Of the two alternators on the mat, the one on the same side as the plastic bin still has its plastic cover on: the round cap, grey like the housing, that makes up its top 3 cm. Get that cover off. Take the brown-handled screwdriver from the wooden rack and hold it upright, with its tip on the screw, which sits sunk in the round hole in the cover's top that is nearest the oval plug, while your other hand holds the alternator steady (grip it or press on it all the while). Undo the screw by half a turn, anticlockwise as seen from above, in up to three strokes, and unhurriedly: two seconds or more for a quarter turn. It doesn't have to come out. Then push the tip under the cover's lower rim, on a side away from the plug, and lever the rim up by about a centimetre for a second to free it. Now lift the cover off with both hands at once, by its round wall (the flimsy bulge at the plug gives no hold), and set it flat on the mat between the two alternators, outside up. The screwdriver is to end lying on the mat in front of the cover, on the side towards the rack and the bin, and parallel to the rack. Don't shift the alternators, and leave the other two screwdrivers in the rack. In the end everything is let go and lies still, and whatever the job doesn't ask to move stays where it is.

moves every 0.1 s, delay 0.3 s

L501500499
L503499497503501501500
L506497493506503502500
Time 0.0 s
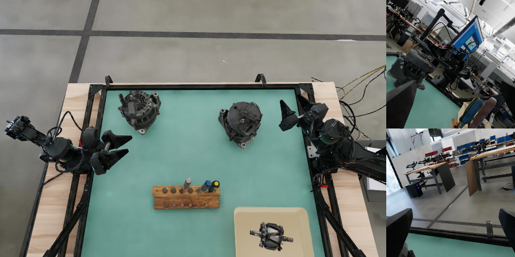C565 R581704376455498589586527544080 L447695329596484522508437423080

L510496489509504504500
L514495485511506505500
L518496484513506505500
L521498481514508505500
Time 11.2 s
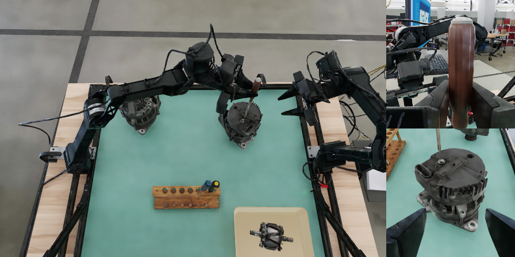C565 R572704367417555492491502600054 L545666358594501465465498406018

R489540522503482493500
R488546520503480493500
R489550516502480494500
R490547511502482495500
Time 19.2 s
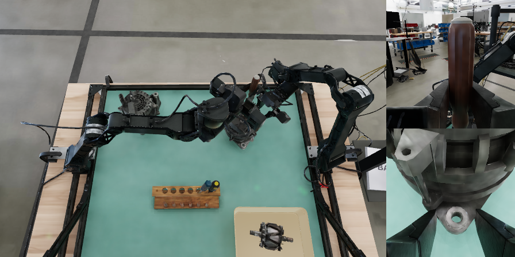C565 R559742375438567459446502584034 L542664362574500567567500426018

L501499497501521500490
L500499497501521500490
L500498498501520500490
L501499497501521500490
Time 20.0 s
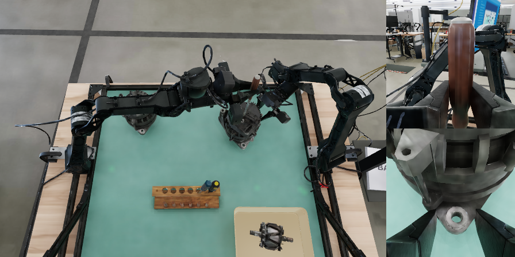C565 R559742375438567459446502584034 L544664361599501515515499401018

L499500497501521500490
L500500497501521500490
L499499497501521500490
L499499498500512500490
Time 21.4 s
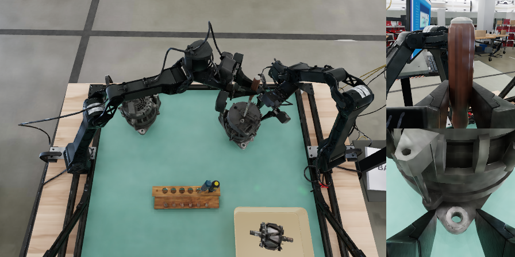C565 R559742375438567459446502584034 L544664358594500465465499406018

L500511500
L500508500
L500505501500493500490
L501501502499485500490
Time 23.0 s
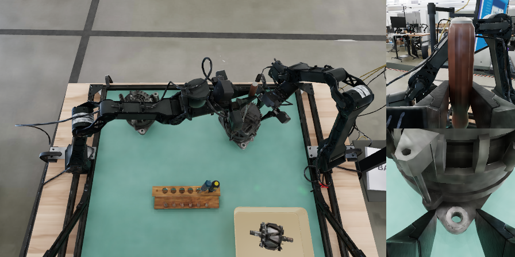C565 R559742375438567459446502584034 L544672361596500528528499404018

L499501503499482500490
L499502503499481500490
L498502503499481500490
L498501502499481500490
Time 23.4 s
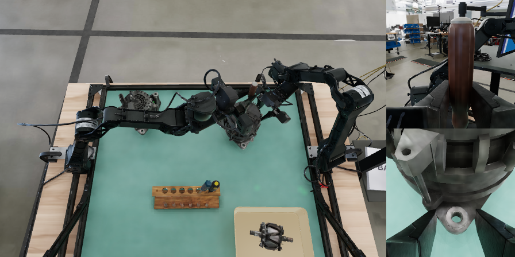C565 R559742375438567459446502584034 L543672362586500551551499414018

L498495501499489501490
L499490500500496501490
L500486500
L500484500
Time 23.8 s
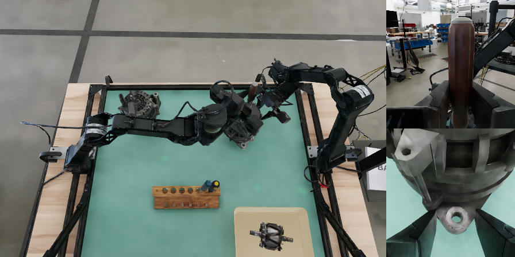C565 R559742375438567459446502584034 L542672362571500571571499429018

L500485500
L499486500
L500492499500508500490
L502498499500517500490
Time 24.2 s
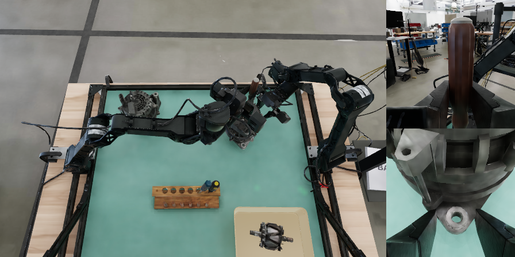C565 R559742375438567459446502584034 L542667362570500572572499430018

L502500498501522500490
L502501497501521500490
L501500497501521500490
L501500496501521500490
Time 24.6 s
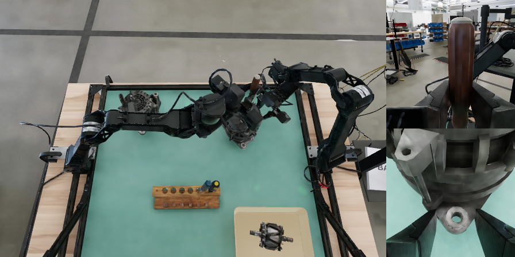C565 R559742375438567459446502584034 L543664362579501561561499421018

L501499496501521500490
L501500497501521500490
L500500497501521500490
L500500496501522500490
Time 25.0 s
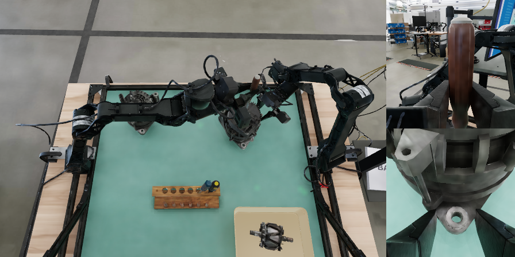C565 R559742375438567459446502584034 L544664362593501536536499407018

L500499497501522500490
L500499496501521500490
L500501496501521501490
L499500497501521501490
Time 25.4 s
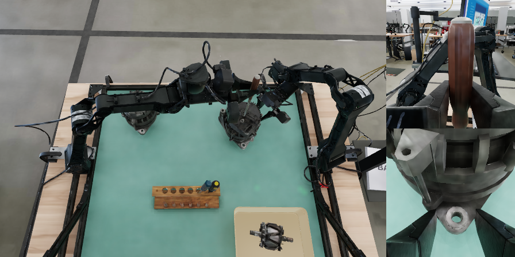C565 R559742375438567459446502584034 L544664360600500507507499400018

L500506497501513500490
L500512499501505500490
L501516499
L501516500
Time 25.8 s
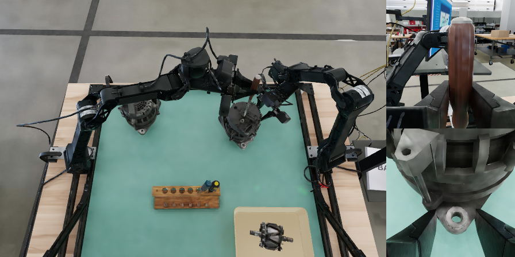C565 R559742375438567459446502584034 L544664359598500479479498402018

L500514500
L500509500
L500506500
L500505500
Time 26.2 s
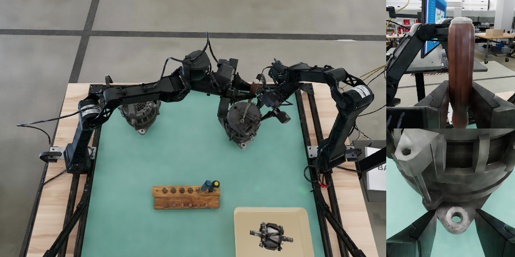C565 R559742375438567459446502584034 L544670359597501477477499403018

L500504501499492500490
L500501502499485500490
L501502502499481500490
L501502502499482500490
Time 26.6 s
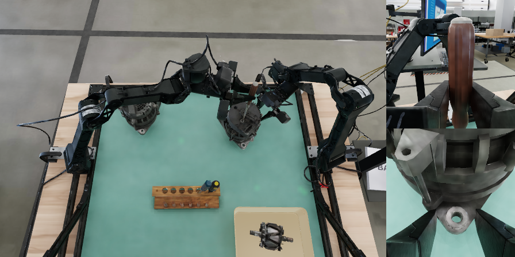C565 R559742375438567459446502584034 L544672359598500478478499402018

L500502504499481500490
L500502504499481500490
L499502503499481500490
L499502502499482500490
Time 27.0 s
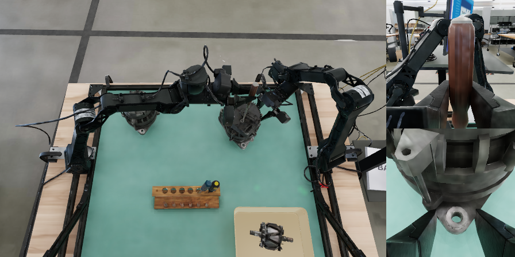C565 R559742375438567459446502584034 L544672360600500499499499400018

L499502503499481500490
L499502504499481500490
L499502503499481501490
L499501503499481500490
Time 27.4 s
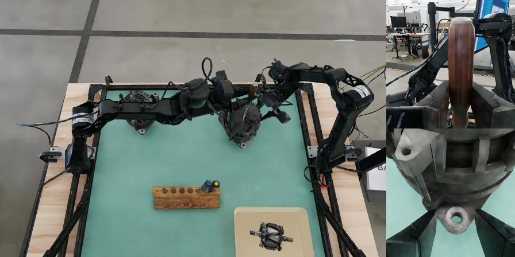C565 R559742375438567459446502584034 L544672361596500528528499404018

L499502502499482500490
L498501502499481500490
L498501503499481500490
L498502502499481500490
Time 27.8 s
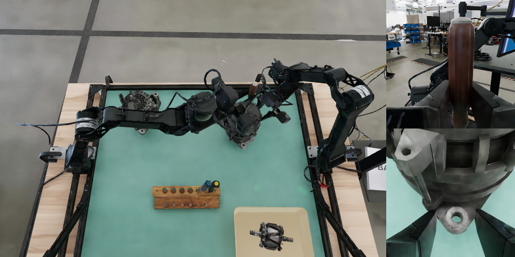C565 R559742375438567459446502584034 L543672362587500549549499413018

L499496501499489501490
L499489501499496501490
L500485501
L499484500
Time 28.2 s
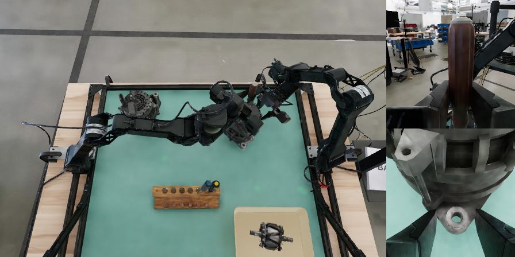C565 R559742375438567459446502584034 L542672362572499569569499428018

L499484500
L499486500
L500492500
L500498500
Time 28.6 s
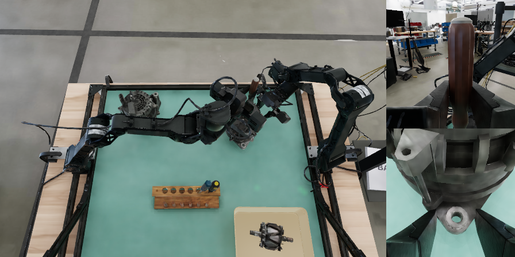C565 R559742375438567459446502584034 L542667363569501572572499431018

hold
hold
hold
L498500504499500499490
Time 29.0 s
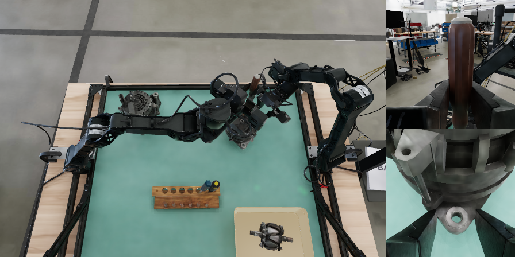C565 R559742375438567459446502584034 L542664363569501572572499431018

L494502517496500497490
L488504534491500494490
L479506550487499491490
L471509558483498488490
L465512561481497487490
L459513562479496486490
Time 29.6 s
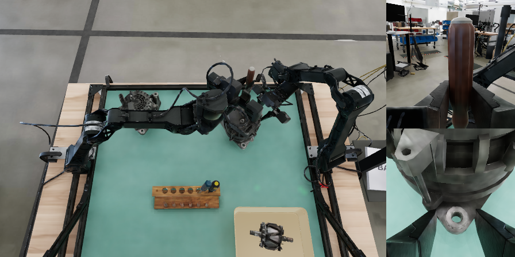C565 R559742375438567459446502584034 L539665372569503572572489432018

L456514556479496486490
L456514548480496487490
L460513538482497488490
L468512528486498491490
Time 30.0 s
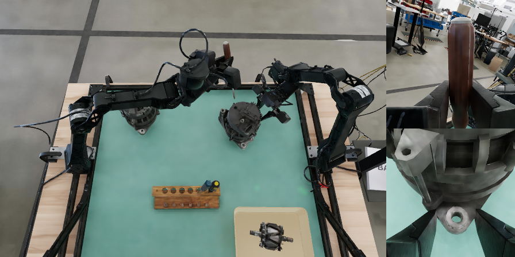C565 R559742375438567459446502584034 L524670396566510575571459443018

L481508516492498494490
L493503505497499498490
hold
hold
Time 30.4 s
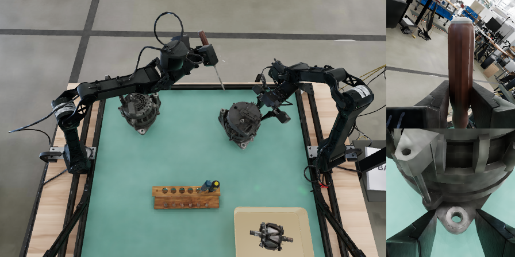C565 R559742375438567459446502584034 L509675410564517575565437459018

hold
hold
L500503501499500499490
L501513503495500497490
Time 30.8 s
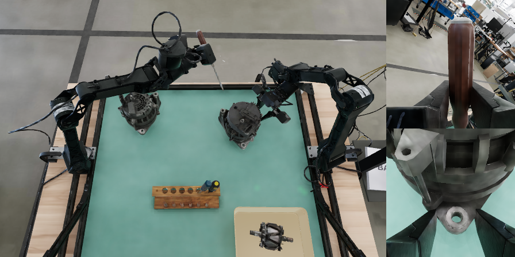C565 R559742375438567459446502584034 L508676411564518575565436460018

L501527504490499493490
L502541505485499490490
L500552506482498488490
L498555505480498486490
L495556504479497486490
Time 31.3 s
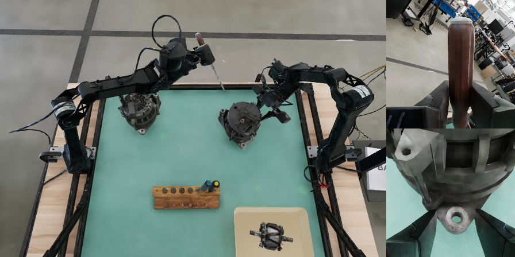C565 R559742375438567459446502584034 L508682412564520574561428467018

L494556501478497486490
L492551499480497487490
L491544499482497489490
L492533499486497492490
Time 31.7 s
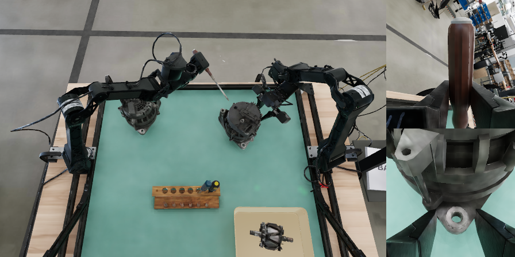C565 R559742375438567459446502584034 L507704414565528571547412491018

L495520499491498495490
L498508499497499498490
L500502499
hold
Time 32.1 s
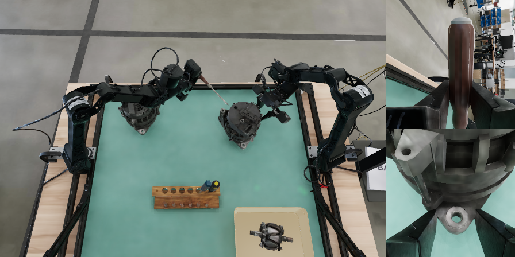C565 R559742375438567459446502584034 L503719413566534567534407513018

hold
hold
hold
L502501498
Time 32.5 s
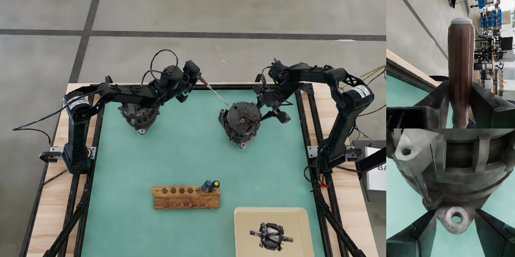C565 R559742375438567459446502584034 L503721412566534567532407516018

L504500496
L505500495
L504499496
L503500497
L503500498
L503500498
L503500497
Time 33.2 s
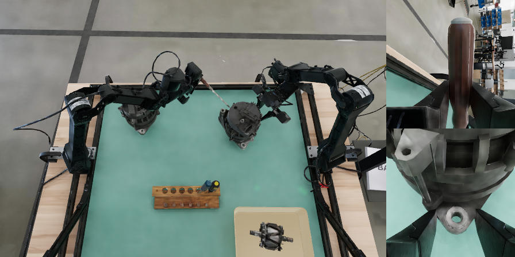C565 R559742375438567459446502584034 L505721411566534567533407515018

L503500497
L503499497
L502500498
L502500498
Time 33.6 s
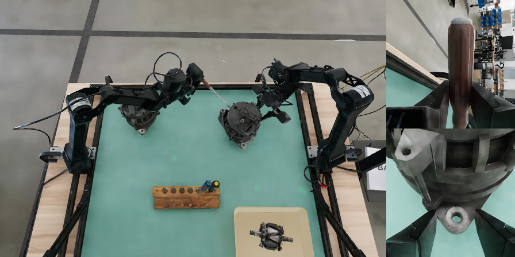C565 R559742375438567459446502584034 L506721410566534567533407515018

L502500498
L502500498
L503500497
L503500497
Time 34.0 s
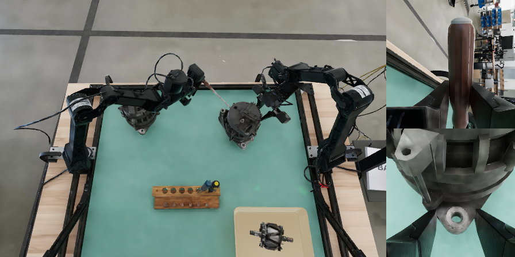C565 R559742375438567459446502584034 L507721409566534567533407515018

L501500498498501499490
L500500500497501498490
L499500501496500496490
L500500501495500496490
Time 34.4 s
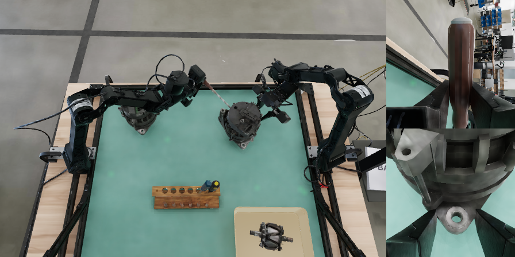C565 R559742375438567459446502584034 L508721408566534567533407515018

L500501500496500496490
L500500500496500496490
L500499500498500498490
hold
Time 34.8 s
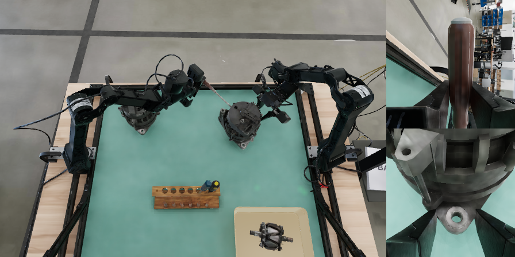C565 R559742375438567459446502584034 L508721408568535565529406520018

hold
hold
hold
hold
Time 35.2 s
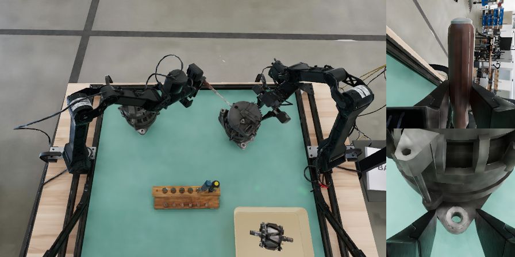C565 R559742375438567459446502584034 L508721408568535564526406523018

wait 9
R500500500500500500522 L500499500502500502490
R500500500500500500522 L500499499504500503490
R503497502500500500520 L500498499506500504490
R506493505500501500505 L500499499506500505490
R508491506 L497499503503500504490
R508491505 L494500507
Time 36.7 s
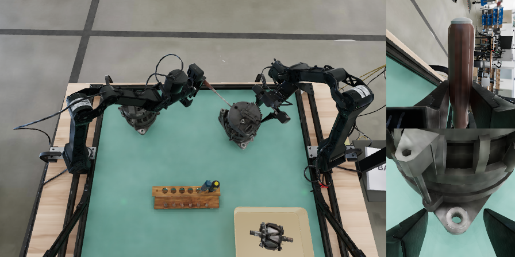C565 R559742375438567459446502584053 L508721408568534565529406519018

R508492505 L492500509
R508492504 L492500508
R505494503 L495501504
R503494501501501499500 L496498504
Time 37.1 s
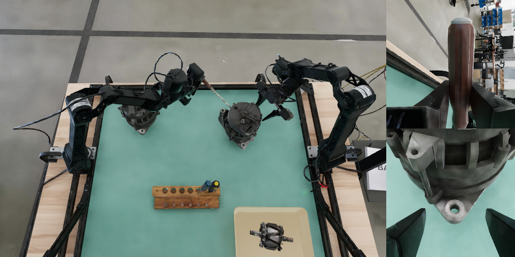C565 R561739377438567459447502585055 L506720410566534567533407516018

R501492500501502499500 L495496505
R500490497501503498500 L494493507
R498490495501504497500 L494492506
R497489495501505497500 L495491505
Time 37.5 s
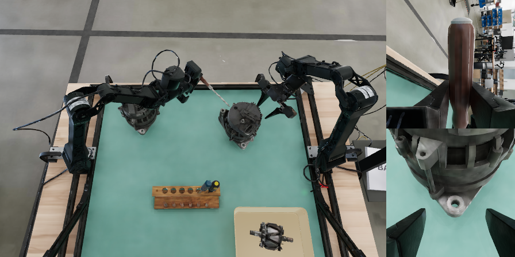C565 R563737378438567460447502585055 L504720411566534566532407516018

R498490495501505497500 L494491505
R498490495501505497500 L495491506
R498490494501504496500 L495492506
R498493497501503498500 L497494503
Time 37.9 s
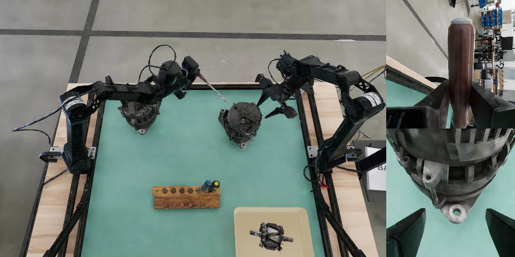C565 R562732376438570465452502588055 L502716414566535566532407516018

R500498499
hold
hold
hold
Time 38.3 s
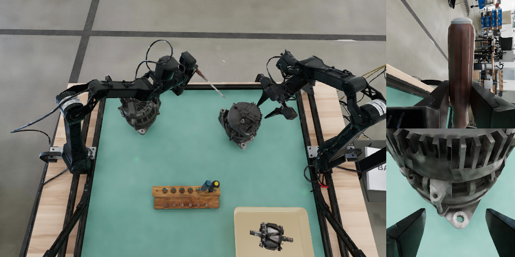C565 R562729375439573469457503590055 L500714416566534566532407516018

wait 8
L501500496501502502490
L502500485502509508490
L502500469503518514490
L499500455503526519490
L496500446504530520490
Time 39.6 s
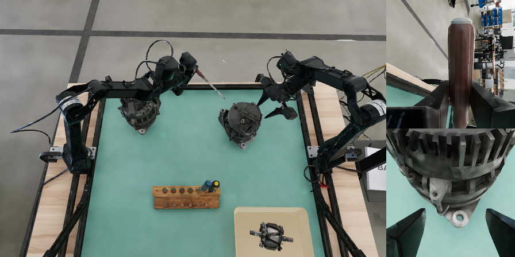C565 R562729375439573469457503590055 L500713415567536565535407515018

L491499443504532518490
L488498445503530514490
L487497455502524510490
L490498471502515506490
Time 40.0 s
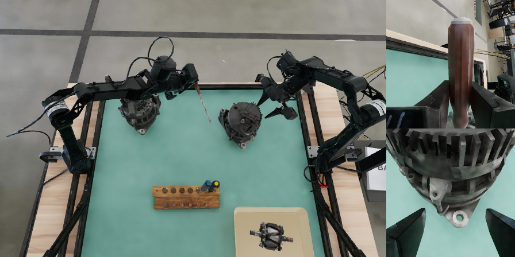C565 R562729375439573469457503590055 L499713397576551540558419494018

L495500488501506503490
L499501497
hold
hold
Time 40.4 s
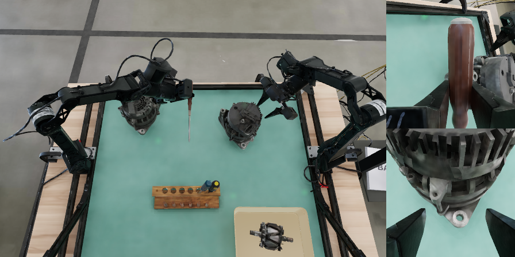C565 R562729375439573469457503590055 L495711382578559519562426473018

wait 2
L502502498500502501490
L507509493502505505490
L513518485505510511490
L518527475508516517490
L519533467510521522490
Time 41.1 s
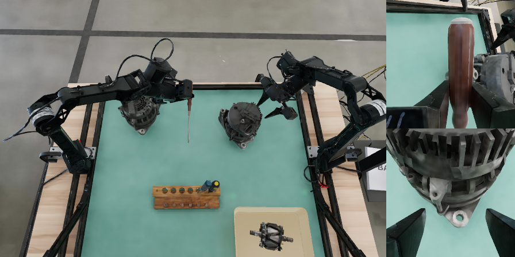C565 R562729375439573469457503590055 L495712381577561518563428472018

L518539460511526525490
L515541454512531526490
L511542450512534527490
L504541449512536527490
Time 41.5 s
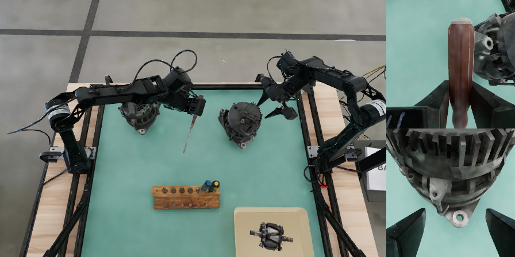C565 R562729375439573469457503590055 L502723370564577508569448449018

L498538449511537525490
L494534453510536523490
L491528459509533521490
L490522466507528518490
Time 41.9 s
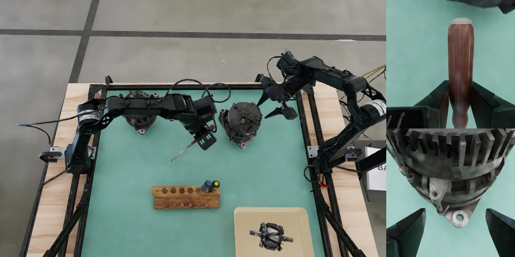C565 R562729375439573469457503590055 L505738351532595497547481414018

L490515475504521514490
L493509486502513508490
L497504495501505503490
L499502499
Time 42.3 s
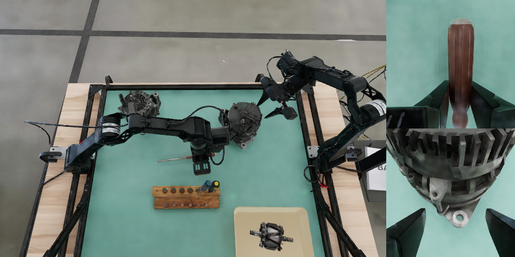C565 R562729375439573469457503590055 L502748335505600499509499400018

hold
hold
hold
R498495498501502498505 L500505500
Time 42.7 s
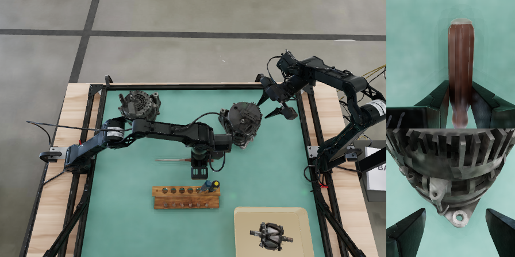C565 R562729375439573469457503590055 L501750333500600500501500400018

R497491495501504497505 L500509500
R497488494501505497509 L500511500
R498489494501505497506 L500511500
R497489495501505497509 L500509500
R497489494501505497506 L500507500
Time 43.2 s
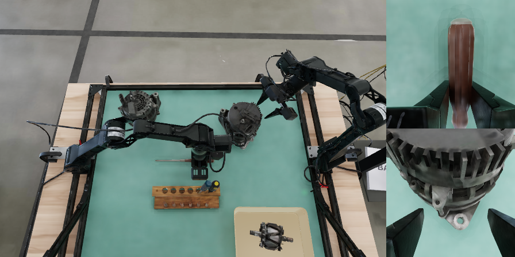C565 R561726374440575472460502592060 L501752333500600500501500400018

R498493496501503498500 L499505500
R498493497501503498506 L500502500500500500523
R498492497501503498506 L499501500500500500523
R498492497500503498500 L500500500500500500519
